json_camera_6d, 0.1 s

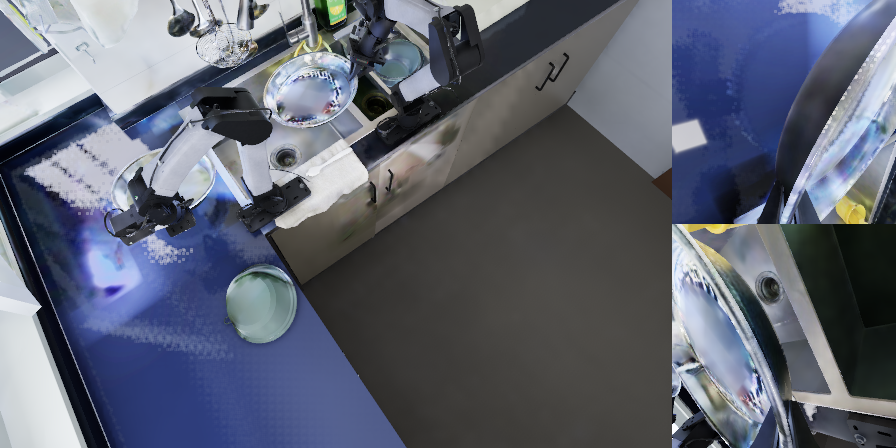R 47 -416 1133, -42 51 75, 89 9 44, 8. L -400 -31 1028, -20 -3 98, -46 -88 -12, 8. Camera 1006, -6 -37 -93
{"right": {"position": [0.047, -0.416, 1.133], "rotation": [-0.163, -0.854, 0.495, 0.893, 0.086, 0.442], "gripper": 0.008}, "left": {"position": [-0.400, -0.031, 1.028], "rotation": [-0.867, 0.471, -0.161, -0.456, -0.882, -0.120], "gripper": 0.008}}

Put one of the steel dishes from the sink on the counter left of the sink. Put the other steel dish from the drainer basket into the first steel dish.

{"right": {"position": [-0.001, -0.410, 1.131], "rotation": [-0.191, -0.891, 0.413, 0.834, 0.075, 0.546], "gripper": 0.000}, "left": {"position": [-0.388, -0.005, 1.035], "rotation": [-0.786, 0.616, -0.053, -0.568, -0.754, -0.331], "gripper": 0.000}}
